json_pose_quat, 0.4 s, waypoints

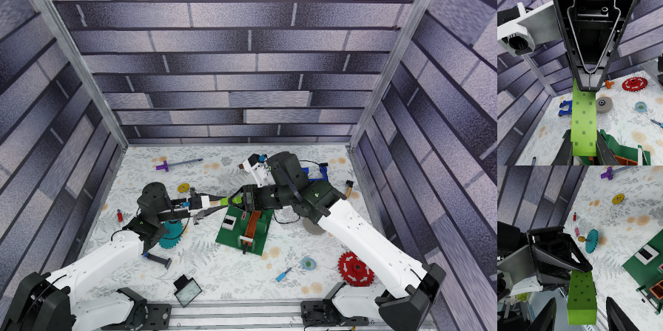R 230 -14 325, 23 79 -56, 43 -60 -68, 50. L 243 32 293, 18 -98 -4, -88 -15 -45, 20. Camera -115 -36 903, 63 -1 -78, -2 -100 0
{"right": {"position": [0.230, -0.014, 0.325], "rotation": [0.421, -0.872, -0.147, -0.201], "gripper": 0.050}, "left": {"position": [0.243, 0.032, 0.293], "rotation": [0.309, 0.435, -0.576, 0.620], "gripper": 0.020}}

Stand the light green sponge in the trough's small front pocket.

{"right": {"position": [0.231, -0.014, 0.326], "rotation": [0.421, -0.871, -0.147, -0.206], "gripper": 0.010}, "left": {"gripper": 0.000}}
